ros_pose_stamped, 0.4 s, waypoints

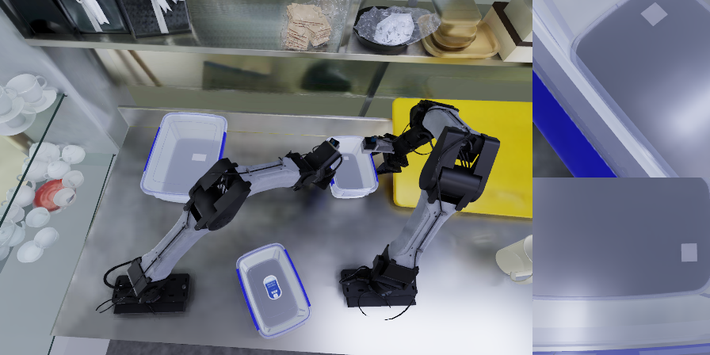R 359 -364 71, 4 41 -91, 100 -4 3, 70. L 351 -198 23, 44 -43 -79, -65 -76 5, 0. Camera -120 13 837, 49 -2 -87, -3 -100 1
right_pose: {position: {x: 0.3591, y: -0.3643, z: 0.0710}, orientation: {x: -0.703, y: -0.680, z: -0.158, w: 0.135}}
right_gripper: {position: 0.0703}
left_pose: {position: {x: 0.3510, y: -0.1983, z: 0.0230}, orientation: {x: 0.891, y: -0.318, z: 0.295, w: 0.135}}
left_gripper: {position: 0.0000}

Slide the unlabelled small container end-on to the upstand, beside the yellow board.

right_pose: {position: {x: 0.3699, y: -0.3669, z: 0.0650}, orientation: {x: -0.718, y: -0.659, z: -0.162, w: 0.153}}
right_gripper: {position: 0.0698}
left_pose: {position: {x: 0.3674, y: -0.2297, z: 0.0466}, orientation: {x: 0.861, y: -0.352, z: 0.316, w: 0.185}}
